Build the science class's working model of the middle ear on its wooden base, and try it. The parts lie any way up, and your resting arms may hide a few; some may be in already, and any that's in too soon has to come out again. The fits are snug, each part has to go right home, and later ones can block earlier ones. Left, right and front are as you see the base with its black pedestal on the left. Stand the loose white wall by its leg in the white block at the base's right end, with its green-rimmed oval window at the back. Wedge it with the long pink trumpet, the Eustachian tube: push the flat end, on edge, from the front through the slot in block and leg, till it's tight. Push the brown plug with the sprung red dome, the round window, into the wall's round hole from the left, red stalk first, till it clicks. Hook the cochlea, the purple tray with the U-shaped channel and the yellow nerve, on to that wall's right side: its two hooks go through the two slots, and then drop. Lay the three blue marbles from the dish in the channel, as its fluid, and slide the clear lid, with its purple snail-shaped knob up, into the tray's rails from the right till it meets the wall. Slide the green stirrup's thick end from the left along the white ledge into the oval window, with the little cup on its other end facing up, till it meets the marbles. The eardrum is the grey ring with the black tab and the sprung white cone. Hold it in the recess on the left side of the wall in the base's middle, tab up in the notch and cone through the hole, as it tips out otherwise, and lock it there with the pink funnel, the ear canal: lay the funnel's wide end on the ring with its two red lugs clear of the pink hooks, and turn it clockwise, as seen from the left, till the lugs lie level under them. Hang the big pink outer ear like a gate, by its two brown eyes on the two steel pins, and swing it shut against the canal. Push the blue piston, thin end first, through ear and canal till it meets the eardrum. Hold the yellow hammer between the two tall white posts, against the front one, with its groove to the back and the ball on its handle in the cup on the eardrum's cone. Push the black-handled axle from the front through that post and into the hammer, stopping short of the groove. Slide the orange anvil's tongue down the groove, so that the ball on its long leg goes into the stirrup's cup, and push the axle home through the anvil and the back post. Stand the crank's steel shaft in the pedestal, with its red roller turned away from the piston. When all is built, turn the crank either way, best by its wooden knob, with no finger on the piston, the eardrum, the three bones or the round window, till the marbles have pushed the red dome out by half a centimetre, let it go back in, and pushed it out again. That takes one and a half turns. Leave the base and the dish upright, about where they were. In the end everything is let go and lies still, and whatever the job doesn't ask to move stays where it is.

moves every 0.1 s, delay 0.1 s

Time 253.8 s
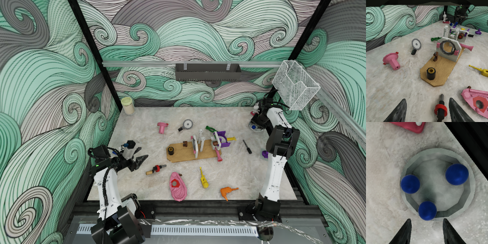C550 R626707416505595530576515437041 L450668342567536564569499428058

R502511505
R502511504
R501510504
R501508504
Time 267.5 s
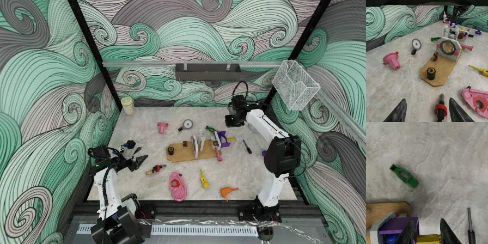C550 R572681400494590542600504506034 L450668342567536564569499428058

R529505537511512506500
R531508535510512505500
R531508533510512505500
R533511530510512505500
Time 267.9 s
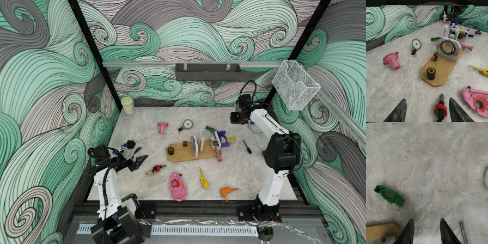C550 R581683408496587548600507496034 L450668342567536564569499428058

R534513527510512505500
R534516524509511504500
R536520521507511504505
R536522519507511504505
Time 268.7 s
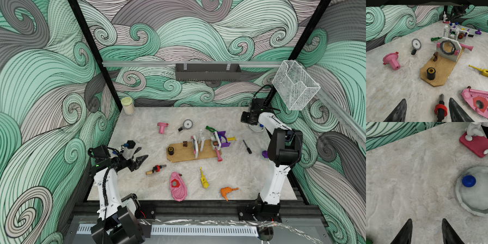C550 R605693419504581558595514474039 L450668342567536564569499428058

R536519510507510503500
R532516509507509503500
R527514507506508503500
R522512506505506502500
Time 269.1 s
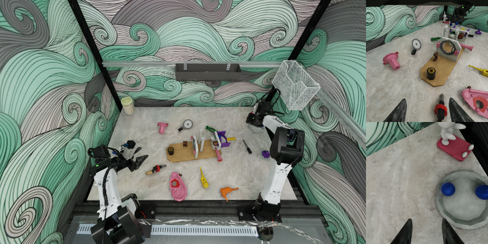C550 R618699421509578561592518464039 L450668342567536564569499428058

R515509504504504502500
R512509504504504501500
R511508503504503501500
R511509502504503501500
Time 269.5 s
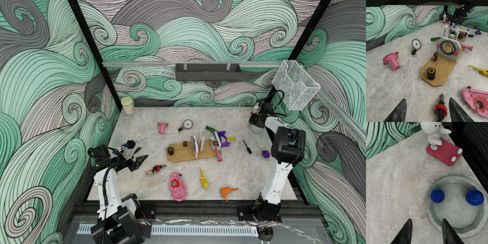C550 R622699422510577563590520461039 L450668342567536564569499428058

R512510501503504501500
R512509501503504501500
R511509502503504501500
R510509501503503501500
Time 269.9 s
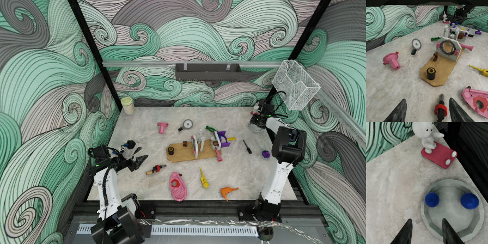C550 R625700422512576564589521459039 L450668342567536564569499428058

R508508501502503501500
R505508500
R503507500
R502506500
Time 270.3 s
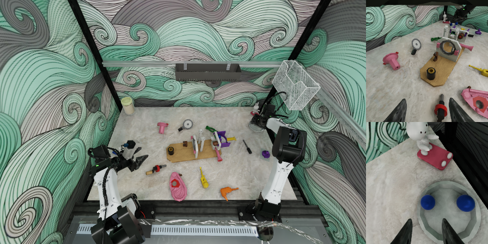C550 R627701423512575565588521458039 L450668342567536564569499428058

R502506500
R502506500
R502505500
R502504500
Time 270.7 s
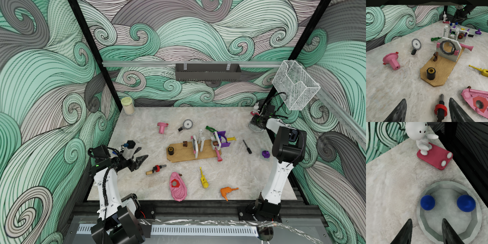C550 R627702423512575565588522458039 L450668342567536564569499428058

R502502500
hold
hold
hold
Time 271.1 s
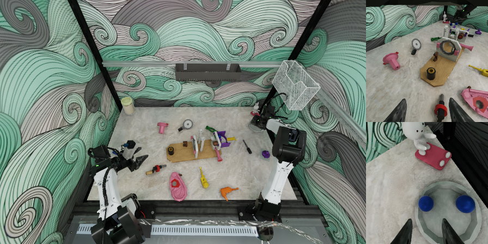C550 R627702423513574566588522457039 L450668342567536564569499428058

hold
R499507505
R499512510
R499514514
R500506514501499500500
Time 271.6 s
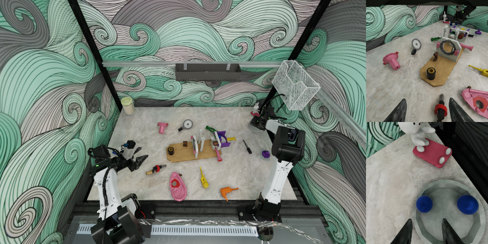C550 R627709423512577563587522457039 L450668342567536564569499428058

R501496516504499499500
R501490516505499499500
R500490517505499499500
R500494516504499499500
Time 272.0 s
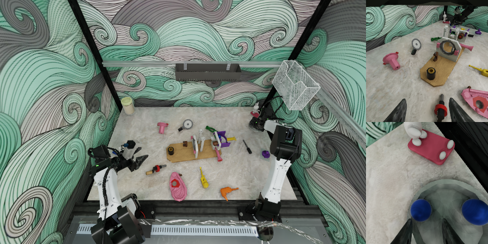C550 R628711425512576564587522457039 L450668342567536564569499428058

R500496515503499499500
R500496514
R499496512
R499496509
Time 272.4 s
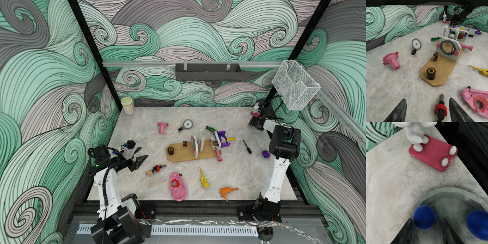C550 R629712428513575565587523457039 L450668342567536564569499428058

R499496507
R498496505
R498496505
R498497505
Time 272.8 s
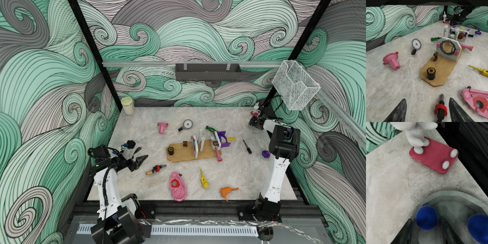C550 R629712428513575565587523457039 L450668342567536564569499428058

R498496505
R498497504
R498497502
R498497501
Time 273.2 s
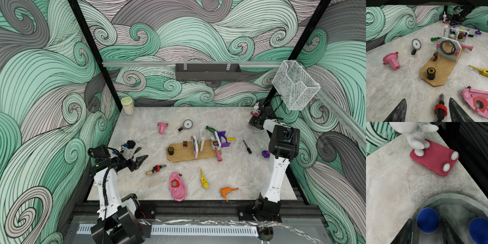C550 R629711430513574566588523457039 L450668342567536564569499428058

R498498501
hold
hold
hold
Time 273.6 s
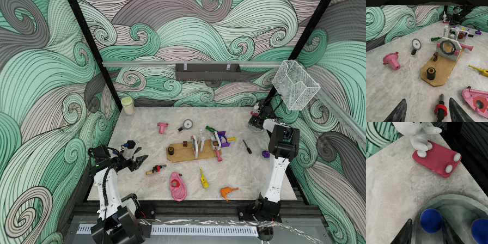C550 R628711430512574566588523458039 L450668342567536564569499428058

hold
hold
R501499500500500500461
R501499500500500500461
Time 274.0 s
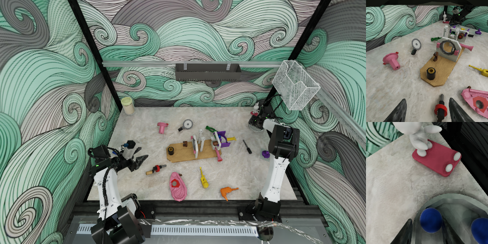C550 R628711430512574566588523458026 L450668342567536564569499428058

R500499500500500500474
R501499500500500500474
R501499500500500500474
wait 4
R500490500
R500481500
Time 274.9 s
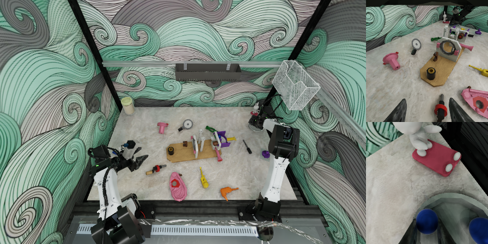C550 R628711430512575565588523458026 L450668342567536564569499428058

R500473500
R500467499
R490472487497496501490
R479475476492492502490
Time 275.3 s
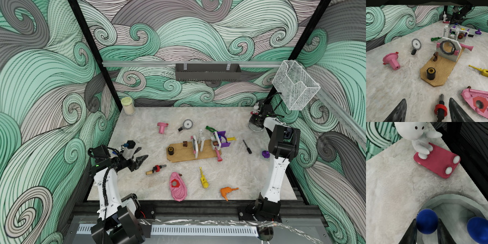C550 R628708429511577563588522457026 L450668342567536564569499428058

R475477471491491502490
R468476467491488502490
R464479464490487503490
R461482460488485503490
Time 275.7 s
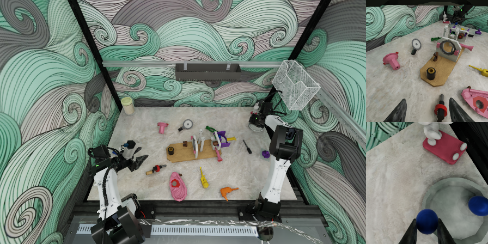C550 R621704422504583556591521463026 L450668342567536564569499428058

R471485468491489502490
R470485467491488502490
R469484464490488503490
R464482460489486503490
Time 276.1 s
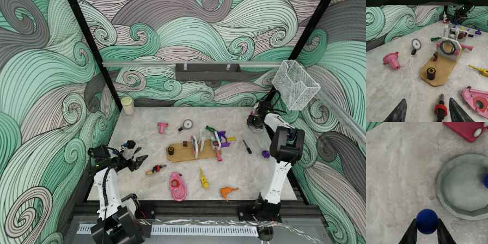C550 R612701415496588548594520471026 L450668342567536564569499428058

R470482467492489502490
R469481466492488503490
R468481464491488503490
R466481460489487503490
